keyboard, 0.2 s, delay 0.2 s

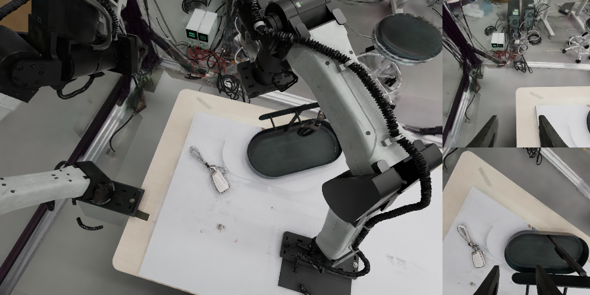R 84 469 325, -5 97 23, 95 -3 31, 40. L -184 397 378, 27 63 73, 95 -5 -30, 43. Camera 704, 0 93 36, 100 0 0

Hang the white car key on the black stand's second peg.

R> a22 f19 s7 k2 q3 l1 x1 L> a9 r3 w6 k1 j1
